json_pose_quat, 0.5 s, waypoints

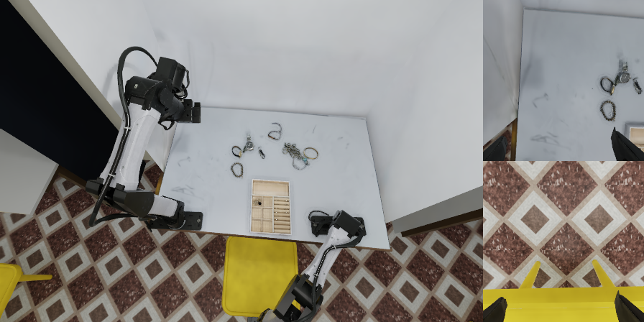R -388 -47 410, -25 0 -97, 4 100 -1, 92. L 273 257 1047, 46 0 -89, 1 -100 0, 92. Camera -191 43 1635, 46 2 -89, 4 -100 -1
{"right": {"position": [-0.388, -0.047, 0.410], "rotation": [0.126, -0.022, -0.992, 0.003], "gripper": 0.092}, "left": {"position": [0.273, 0.257, 1.047], "rotation": [0.001, -0.972, -0.006, -0.236], "gripper": 0.092}}

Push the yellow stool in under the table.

{"right": {"position": [-0.389, -0.050, 0.353], "rotation": [0.123, -0.007, -0.992, 0.002]}}
